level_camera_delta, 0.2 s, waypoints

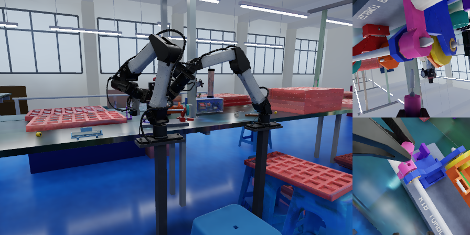R -60 120 1169, -59 67 44, 38 -26 89, 22. L -149 125 1193, 48 42 77, -81 -12 57, 12. Camera 288, 0 18 98, 100 0 0

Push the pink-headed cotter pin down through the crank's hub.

R501504500500500498501 L501499504503501497488
